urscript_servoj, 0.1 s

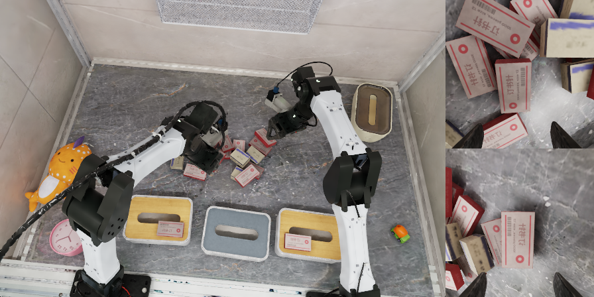R joints 15 149 143 -82 -23 -22, 475 -115 62, -6 39 -92, 57 -74 -35, 65. L joints -27 111 80 -44 7 7, 363 90 64, 17 -24 -96, -56 -82 11, 64. Camera -25 29 917, 45 2 -89, 9 -100 2
servoj([0.2583, 2.6063, 2.5044, -1.4238, -0.3950, -0.3776]) # right
rq_move(78) # right
servoj([-0.4749, 1.9351, 1.4002, -0.7641, 0.1307, 0.1143]) # left
rq_move(81) # left

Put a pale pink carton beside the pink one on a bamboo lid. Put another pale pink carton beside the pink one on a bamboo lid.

servoj([0.2786, 2.6480, 2.4927, -1.4061, -0.3796, -0.3570]) # right
servoj([-0.4880, 1.9897, 1.3571, -0.6737, 0.1070, 0.1006]) # left
rq_move(83) # left
